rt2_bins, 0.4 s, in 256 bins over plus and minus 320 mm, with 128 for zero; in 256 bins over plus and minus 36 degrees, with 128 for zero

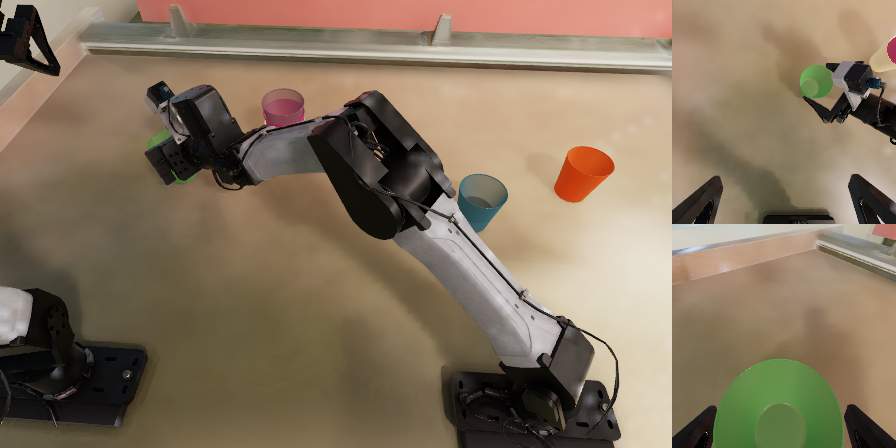R 396 270 78, 52 75 -40, 82 -57 0, 92. L 271 353 307, 44 0 -90, 1 -100 0, 95. Camera -142 -65 562, 61 4 -79, 7 -100 0

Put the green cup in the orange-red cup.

0 128 128 128 128 128 128 1 128 128 128 128 128 128 0
